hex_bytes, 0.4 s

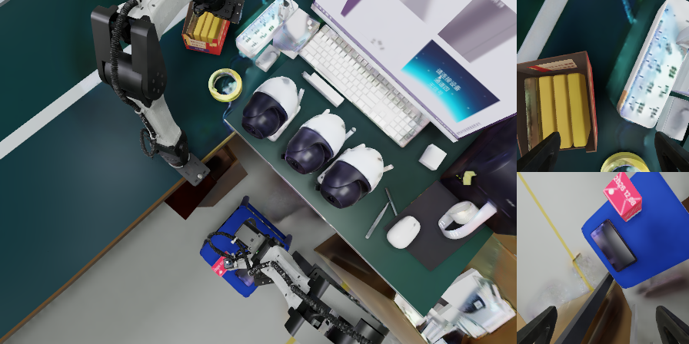R 2 860 -156, -16 93 -33, -17 30 94, 93. L -97 669 569, 15 91 38, 94 -1 -34, 87. Camera 803, 0 99 15, 100 0 0

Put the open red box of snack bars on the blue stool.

59776E39A7A78C6D0300D7847EB92A8387F87AD15D
